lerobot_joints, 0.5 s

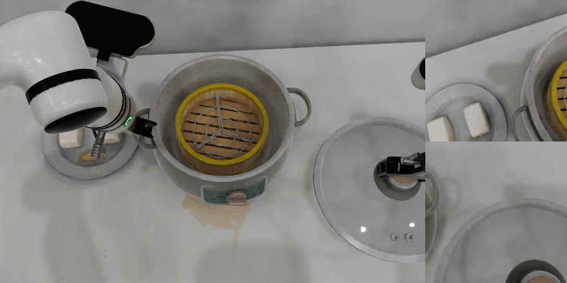R joints 114 68 -59 116 153 9 -143, 326 -276 177, 27 -6 -96, -23 -97 -1, 48. L joints -81 -75 158 84 -74 -56 -54, 446 122 187, 36 -4 -93, -35 -93 -9, 21. Camera 112 37 796, 44 -5 -90, -12 -99 0
{"right_j1.pos": 113.8, "right_j2.pos": 67.7, "right_j3.pos": -58.6, "right_j4.pos": 115.9, "right_j5.pos": 152.7, "right_j6.pos": 9.4, "right_j7.pos": -143.1, "right_grip.pos": 77, "left_j1.pos": -81.3, "left_j2.pos": -75.4, "left_j3.pos": 158.2, "left_j4.pos": 84.0, "left_j5.pos": -74.1, "left_j6.pos": -56.2, "left_j7.pos": -53.6, "left_grip.pos": 34}

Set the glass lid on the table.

{"right_j1.pos": 104.7, "right_j2.pos": 78.6, "right_j3.pos": -58.0, "right_j4.pos": 110.1, "right_j5.pos": 155.6, "right_j6.pos": 17.5, "right_j7.pos": -142.5, "right_grip.pos": 4, "left_j1.pos": -85.6, "left_j2.pos": -87.0, "left_j3.pos": 156.8, "left_j4.pos": 76.0, "left_j5.pos": -66.9, "left_j6.pos": -60.7, "left_j7.pos": -58.0, "left_grip.pos": 32}
